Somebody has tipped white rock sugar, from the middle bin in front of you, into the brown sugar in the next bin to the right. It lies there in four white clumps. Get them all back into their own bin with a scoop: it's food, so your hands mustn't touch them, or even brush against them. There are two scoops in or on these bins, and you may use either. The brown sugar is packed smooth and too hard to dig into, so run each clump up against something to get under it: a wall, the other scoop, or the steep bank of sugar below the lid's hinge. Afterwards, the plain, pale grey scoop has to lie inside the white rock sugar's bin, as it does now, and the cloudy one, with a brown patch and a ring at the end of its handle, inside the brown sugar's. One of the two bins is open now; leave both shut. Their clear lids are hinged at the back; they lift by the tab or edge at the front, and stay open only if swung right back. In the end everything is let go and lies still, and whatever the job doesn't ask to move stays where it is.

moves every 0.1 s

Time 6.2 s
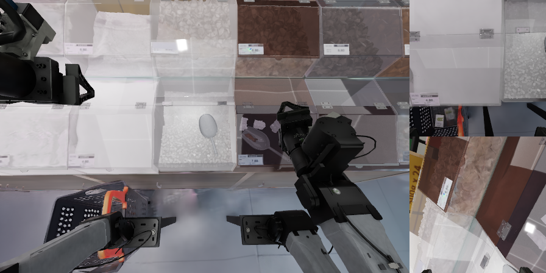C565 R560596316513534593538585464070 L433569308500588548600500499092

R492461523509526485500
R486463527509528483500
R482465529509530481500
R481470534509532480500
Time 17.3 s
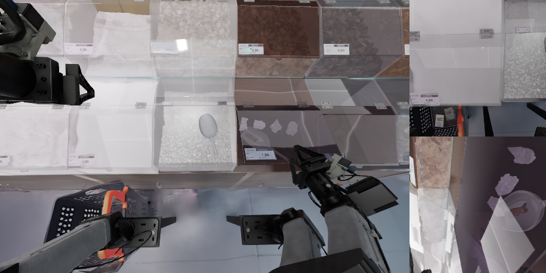C565 R576624294480537591522592468070 L433569308500588548600501499092

R500491504500500503500
R501494503
R501493504
R501493504
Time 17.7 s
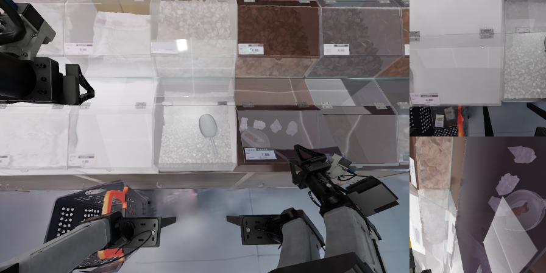C565 R576624295480537591520592467070 L433569308500588548600501499092

R501493504
R502493503
R502494503
R501495502
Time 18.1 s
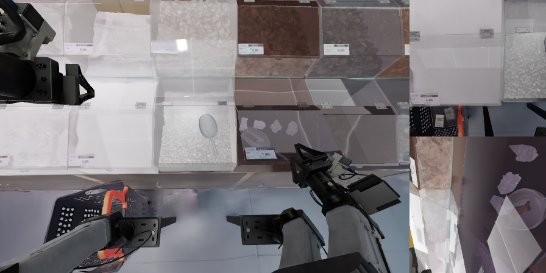C565 R576623295479537591519593467070 L433569308500588548600501499092

R501497501
R501498501
hold
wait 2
R502493502499504499500
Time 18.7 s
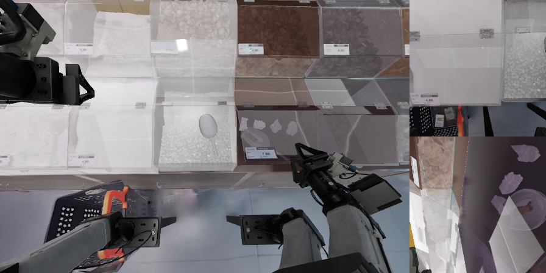C565 R576622295479536591519593467070 L433569308500588548600501499092

R504486504498507499500
R506473510498512496500
R508466514497517494500
R509465517497520493500
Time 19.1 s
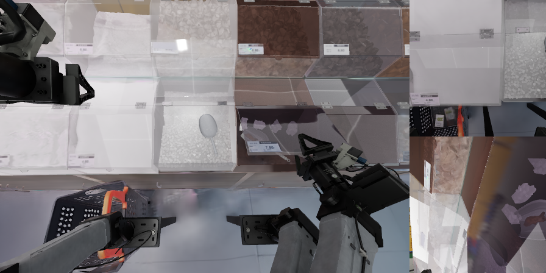C565 R575611300486535593527591469070 L433569308500588548600501499092

R513469517496523494500
R514477516496524496500
R516480515498525496500
R514481514500525494500
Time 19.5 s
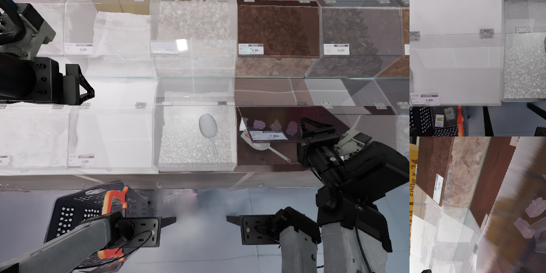C565 R572601306499536593530589466070 L433569308500588548600501499092

R512480514502525493500
R510479514503524492500
R510480514504524491500
R507482514503523491500
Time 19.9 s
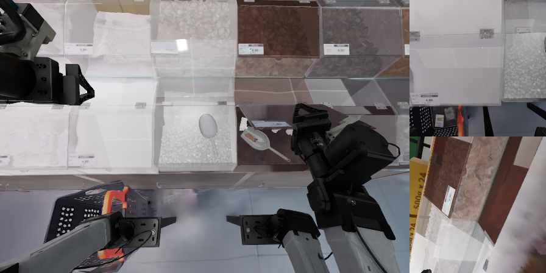C565 R567594313511532594534588466070 L433569308500588548600501499092

R503483513503523490500
R498482514504523489500
R495481514504523488500
R492483516504524487500
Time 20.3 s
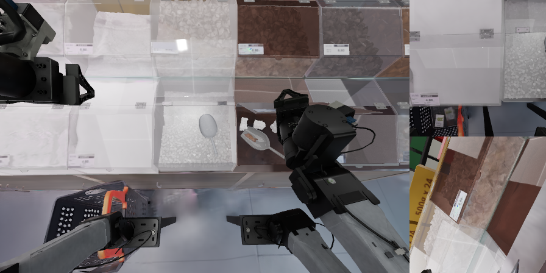C565 R559589319520528594539586466070 L433569308500588548600501499092

R491484517504526486500
R487488520503527484500
R485492522501528482500
R487495525501529480500
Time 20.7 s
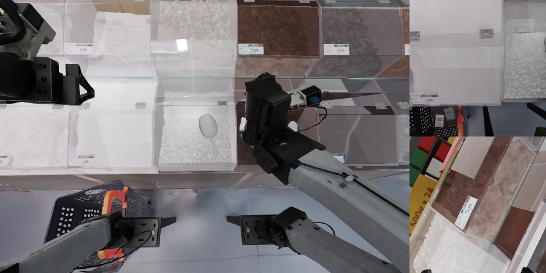C565 R546586332540521589546580461070 L433569308500588548600501499092

R488499528500530479500
R502508533494530474500
R514515537488529470500
R522512535480522466500
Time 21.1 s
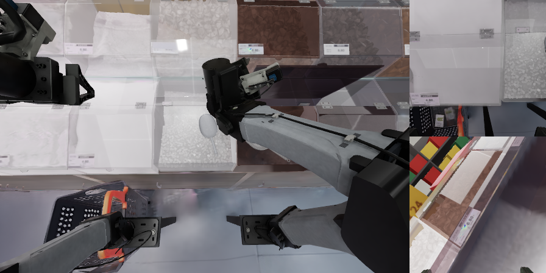C565 R539588348560514579553566447070 L433569308500588548600501499092

R525507532473515464500
R524500530469508466500
R521499532467503467500
R518506535469499472500
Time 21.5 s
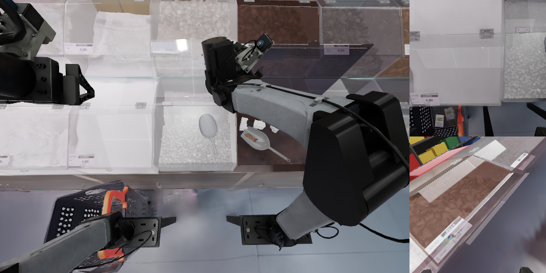C565 R543587361567516573566532432070 L433569308500588548600501499092

R515513538469496475500
R513521537470496478500
R512524536472497480500
R512525532475502480500
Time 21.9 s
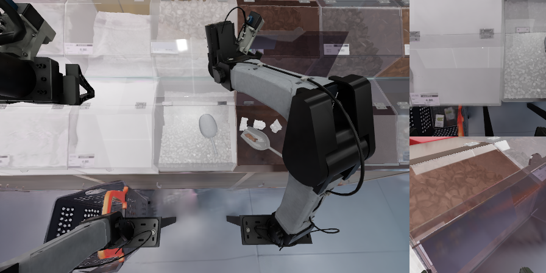C565 R543590373564523573575503434070 L433569308500588548600501499092

R512526530478507480500
R512525525482511479500
R513523521486514478500
R514518513491514481500
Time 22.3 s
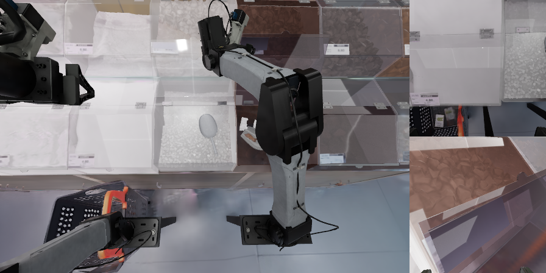C565 R541598386569526567572476435070 L433569308500588548600501499092

R515514507494513483500
R516508499496512487500
R516505495496510490500
R515507493496508492500
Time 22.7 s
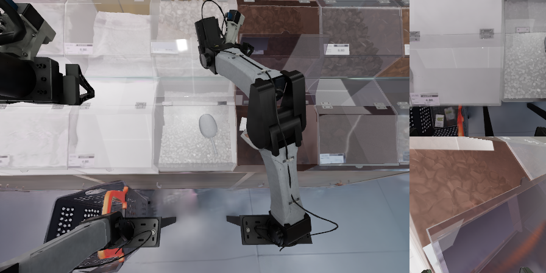C565 R541599389574523564567470432070 L433569308500588548600501499092

R515508493497508493500
R515508493497508493500
R515508493498508493500
R513507494498506494500
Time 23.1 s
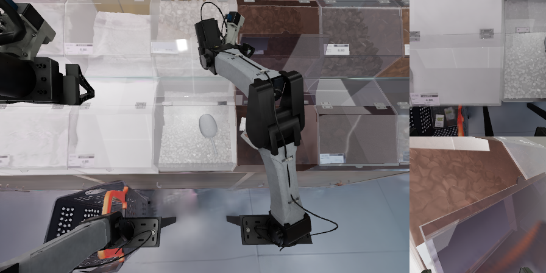C565 R542599388576521561564467431070 L433569308500588548600501499092

R511505495498505496500
R508505496498503497500
R504506497
R501504498
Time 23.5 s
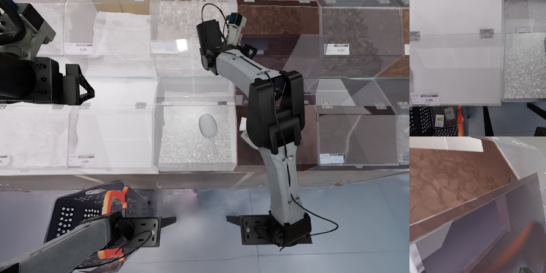C565 R544600387579520558561465429070 L433569308500588548600501499092

R501504498
R500503499
hold
hold
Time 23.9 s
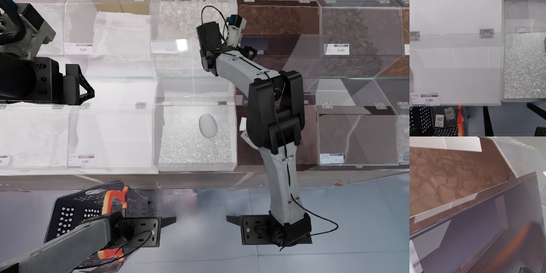C565 R545600387579519558560464429070 L433569308500588548600501499092

hold
R495502501498499501500
R491504501496499501500
R485501499497500501500
R479498498501500503500
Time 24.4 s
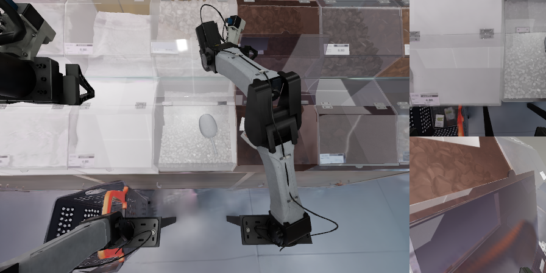C565 R545601385581522555558456432070 L433569308500588548600501499092

R482494490503497504500
R483490482505494505500
R487485471501489506500
R490476466498484506500
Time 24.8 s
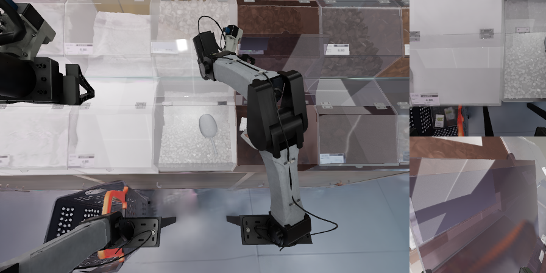C565 R543606379578524558562457434070 L433569308500588548600501499092

R494466461498480507500
R499462455497477506500
R507471450493473504500
R513485448489470503500
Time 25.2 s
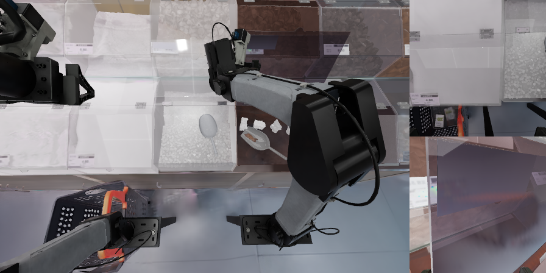C565 R544599364559531574580463452070 L433569308500588548600501499092

R521501449484466501500
R531512451481464501500
R540522454479465499500
R550528455479469496500
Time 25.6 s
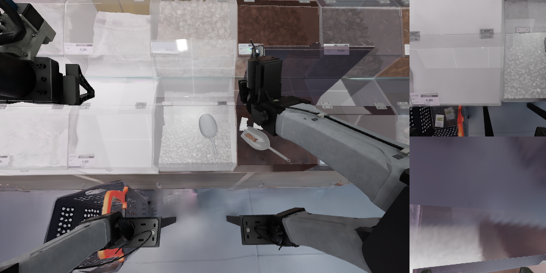C565 R555604346530549582592462489070 L433569308500588548600501499092

R545529458481469498500
R518519464486460504500
R509515467489456508500
R509517467489455509500
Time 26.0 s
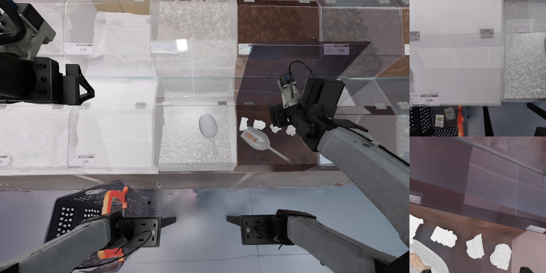C565 R574616332510569572592466520070 L433569308500588548600501499092

R506518470491454509500
R506517475494454509500
R507515483497456508500
R512509490502458507500
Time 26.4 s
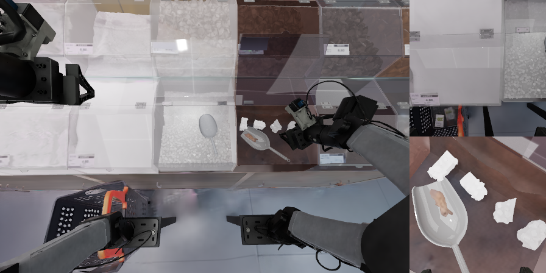C565 R581630317477582552583489555070 L433569308500588548600501499092

R515511493505459505500
R518518492505461504500
R514528492505464503500
R511535492505467502500
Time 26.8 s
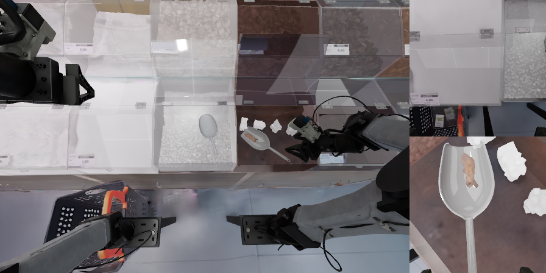C565 R587643310455583533561502579070 L433569308500588548600501499092

R506534496506473502500
R505531499506479501500
R505520502505485500500
R505512505505490499500
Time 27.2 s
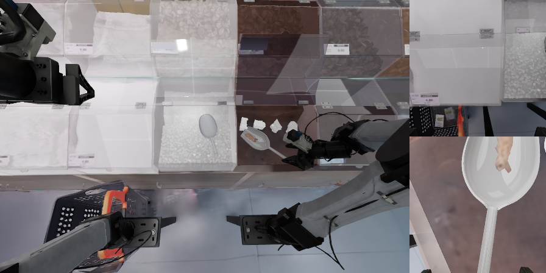C565 R587655305446581521543505590070 L433569308500588548600501499092

R506502509506494498500
R506497511506497499500
R505494511505499500500
R505494511505500500500
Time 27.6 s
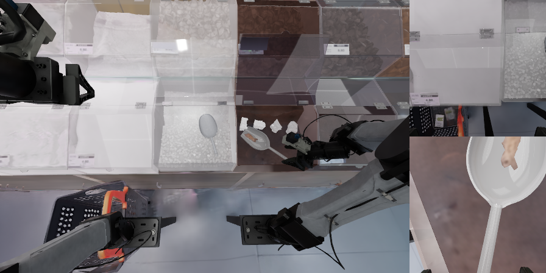C565 R587657305446582520540503592070 L433569308500588548600501499092

R505494511504500500500
R505493511504500500500
R503494509504500501500
R500496505
